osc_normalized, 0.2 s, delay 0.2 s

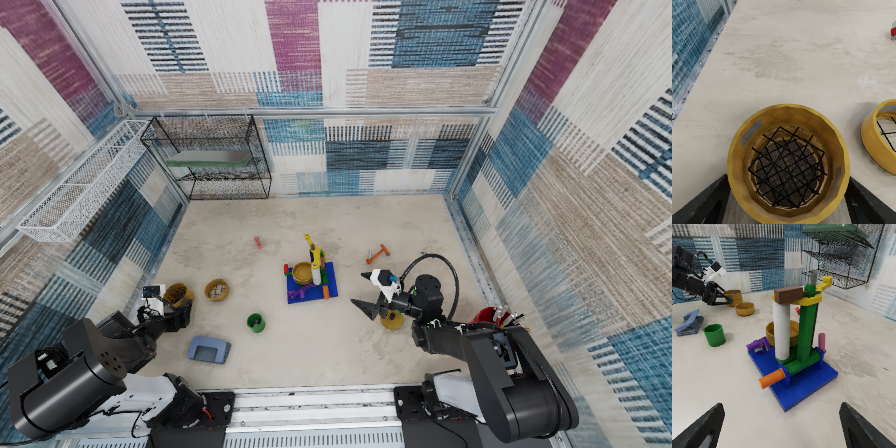R 256 -129 128, 42 89 -14, 90 -43 -2, 81. L 267 435 30, 86 -2 -51, -2 -100 1, 81. Camera -45 -60 794, 62 -1 -78, -3 -100 -1

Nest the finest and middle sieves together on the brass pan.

[0.000, 0.000, 0.000, 0.000, 0.000, 0.000, -0.80, 0.026, -0.003, -0.019, 0.000, 0.000, 0.000, -0.80]
